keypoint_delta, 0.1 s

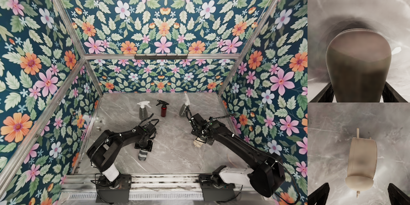R 311 760 349, 27 91 32, 80 -2 -60, 87. L -68 887 311, 2 100 0, 98 -2 -21, 69. Camera 903, 0 77 64, 100 0 0

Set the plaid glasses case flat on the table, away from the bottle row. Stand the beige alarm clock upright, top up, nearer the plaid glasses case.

R494491484520497509529478509 L497495500501502507492498508
